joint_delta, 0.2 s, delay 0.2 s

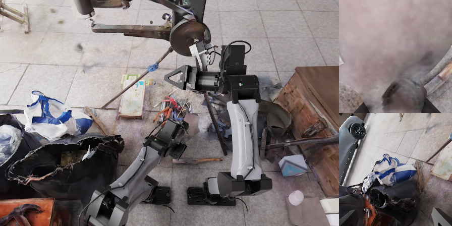R joints 4 79 107 -69 -59 16, 272 30 431, 32 89 -34, 45 -45 -77, 91. L joints -29 53 33 -41 7 4, 192 12 81, 35 -33 -87, -58 -81 7, 58. Camera -154 39 933, 52 1 -86, 3 -100 0

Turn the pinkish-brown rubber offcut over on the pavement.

R500500500500500500501 L522313456556575334489
